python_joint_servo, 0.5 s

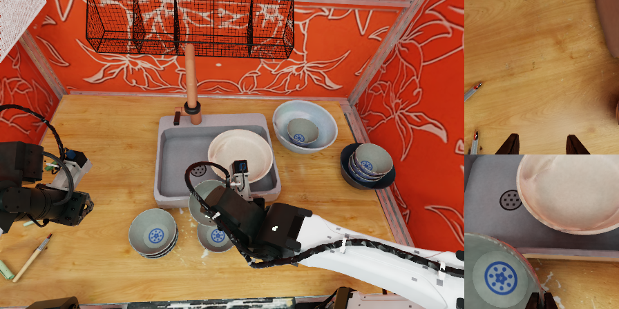R joints 60 82 58 -35 32 46, 246 -49 149, 67 13 -73, 11 -99 -7, 5. L joints 5 63 52 -58 7 18, 238 305 146, 37 -10 -92, -25 -97 0, 38. Camera 0 0 717, 56 -7 -83, -3 -100 7
right.servo_j([1.054, 1.425, 1.009, -0.609, 0.559, 0.807])
right.gripper.move(0.005)
left.servo_j([0.088, 1.094, 0.909, -1.017, 0.128, 0.323])
left.gripper.move(0.038)

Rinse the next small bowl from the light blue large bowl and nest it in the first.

right.servo_j([0.981, 1.425, 0.999, -0.796, 0.231, 0.978])
right.gripper.move(0.000)
